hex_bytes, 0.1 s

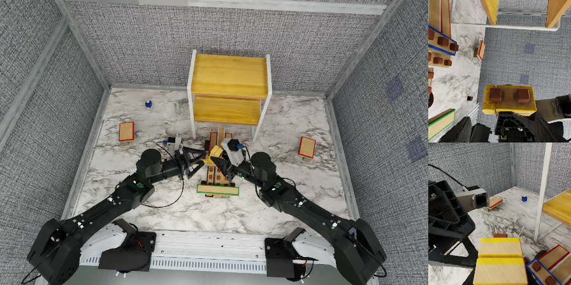R 23 749 356, -81 22 54, 58 14 81, 31. L -27 748 344, 90 17 40, 13 -98 12, 64. Camera 981, 2 88 48, 100 -2 0

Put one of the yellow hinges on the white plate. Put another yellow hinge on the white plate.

800800800800800800FFF800806817800800800000
